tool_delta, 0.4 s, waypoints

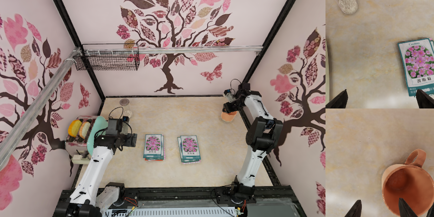R 436 749 624, -14 91 39, 94 1 33, 51. L -203 715 394, 10 83 55, 99 -1 -16, 91. Camera 881, 0 76 65, 100 1 0

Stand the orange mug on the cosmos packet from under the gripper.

R497505516500500501499 L500500500500500500501
